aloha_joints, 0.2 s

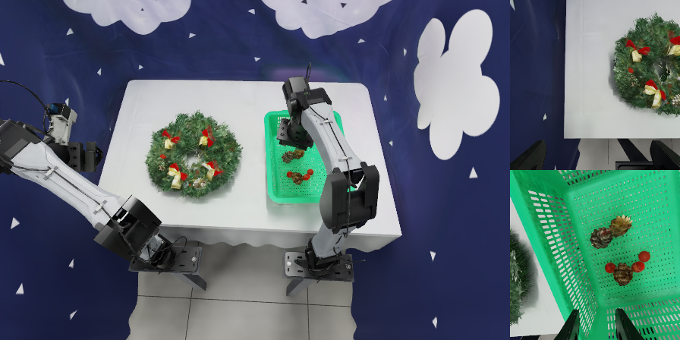R joints 16 96 88 -73 0 28, 322 -136 173, 15 5 -99, -19 -98 -8, 33. L joints 61 77 95 -92 29 57, 186 397 307, 55 -1 -83, -1 -100 1, 92. Camera -171 -43 953, 46 2 -89, 4 -100 1
[1.066, 1.335, 1.662, -1.598, 0.511, 0.988, 1.00, 0.285, 1.667, 1.529, -1.269, -0.007, 0.481, 0.36]

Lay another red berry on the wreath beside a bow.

[1.066, 1.335, 1.662, -1.598, 0.511, 0.988, 1.00, 0.092, 1.705, 1.481, -1.300, -0.012, 0.360, 0.37]
